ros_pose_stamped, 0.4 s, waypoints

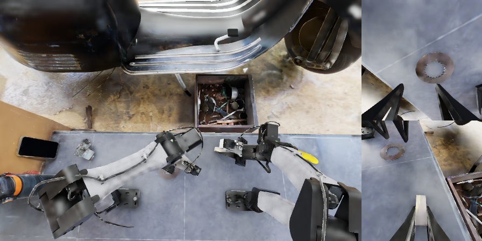R 191 -165 29, 13 75 -65, 98 -19 -3, 18. L 156 42 54, 0 2 -100, -87 49 1, 62. Camera 87 1 775, 30 1 -95, 2 -100 -1
right_pose: {position: {x: 0.1909, y: -0.1653, z: 0.0292}, orientation: {x: -0.707, y: -0.571, z: -0.313, w: 0.277}}
right_gripper: {position: 0.0182}
left_pose: {position: {x: 0.1559, y: 0.0416, z: 0.0538}, orientation: {x: -0.506, y: 0.863, z: 0.009, w: 0.003}}
left_gripper: {position: 0.0623}

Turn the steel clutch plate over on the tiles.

right_pose: {position: {x: 0.1950, y: -0.1664, z: 0.0303}, orientation: {x: -0.703, y: -0.575, z: -0.321, w: 0.269}}
right_gripper: {position: 0.0053}
left_pose: {position: {x: 0.1558, y: 0.0415, z: 0.0512}, orientation: {x: -0.504, y: 0.864, z: 0.008, w: 0.000}}
left_gripper: {position: 0.0637}
